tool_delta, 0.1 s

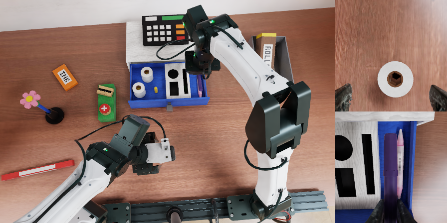R 103 659 369, 0 99 13, 100 0 4, 11. L -34 699 101, 48 87 13, 12 9 -99, 71. Camera 786, 0 95 32, 100 0 0

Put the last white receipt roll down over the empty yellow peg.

R496503536501497499489 L489504533492492499501
